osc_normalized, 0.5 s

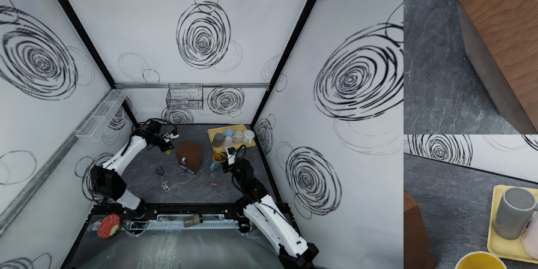R 241 -197 261, 88 35 -31, 37 -93 0, 30. L 351 135 208, 29 -47 -84, -85 -52 0, 26. Camera -121 -57 892, 64 -1 -77, -1 -100 1

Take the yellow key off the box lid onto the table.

[0.000, 0.000, 0.000, 0.000, 0.000, 0.000, 0.36, 0.092, 0.181, -0.388, 0.003, 0.004, 0.015, 0.69]
